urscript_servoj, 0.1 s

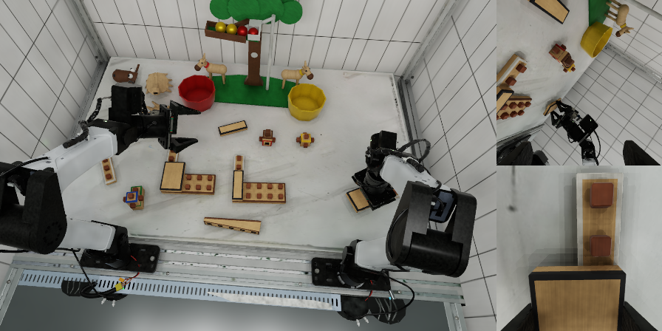R joints -9 80 39 -39 12 54, 226 -378 33, 11 -23 -97, -90 -43 1, 63. L joints -7 77 44 -8 49 -88, 321 133 186, 39 -81 -43, 63 -11 77, 75. Camera -147 -41 847, 48 3 -88, 7 -100 1
servoj([-0.1644, 1.4034, 0.6766, -0.6873, 0.2164, 0.9394]) # right
rq_move(80) # right
servoj([-0.1236, 1.3410, 0.7726, -0.1351, 0.8596, -1.5352]) # left
rq_move(46) # left

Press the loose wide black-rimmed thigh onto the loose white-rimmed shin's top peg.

servoj([-0.1467, 1.4007, 0.6648, -0.6640, 0.2444, 0.9460]) # right
rq_move(195) # right
rq_move(47) # left
